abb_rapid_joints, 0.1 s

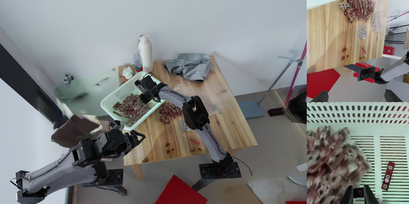R joints 39 141 121 -36 -2 -5, 472 81 43, 40 38 -83, 69 -72 1, 16. L joints -67 36 46 -48 -5 -84, 110 106 216, 39 -67 -62, 15 -62 77, 79. Camera -182 35 976, 55 -1 -84, -5 -100 -2
T_ROB_R: MoveAbsJ [39.0,141.3,121.3,-35.7,-2.0,-5.0], vmax, fine, tool0;
T_ROB_R: g_MoveTo 16.5;
T_ROB_L: MoveAbsJ [-66.9,36.3,45.7,-47.5,-4.8,-84.1], vmax, fine, tool0;
T_ROB_L: g_MoveTo 78.7;

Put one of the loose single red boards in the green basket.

T_ROB_R: MoveAbsJ [38.3,145.0,124.2,-34.9,-2.4,-5.1], vmax, fine, tool0;
T_ROB_R: g_MoveTo 12.5;
T_ROB_L: g_MoveTo 79.8;
